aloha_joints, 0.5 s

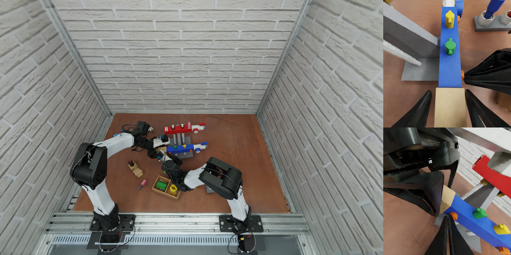R joints 61 114 50 37 38 -14, 322 60 80, 88 32 -34, 45 -75 48, 0. L joints -16 107 70 -34 36 58, 356 100 79, 11 -65 -75, -99 -16 -1, 58. Camera -140 -73 889, 64 1 -77, 1 -100 0
[-0.276, 1.862, 1.225, -0.586, 0.629, 1.018, 0.65, 1.071, 1.984, 0.880, 0.653, 0.670, -0.251, 0.00]

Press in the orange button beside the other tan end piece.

[-0.276, 1.862, 1.224, -0.586, 0.629, 1.018, 0.66, 1.084, 1.977, 0.861, 0.662, 0.699, -0.233, 0.00]
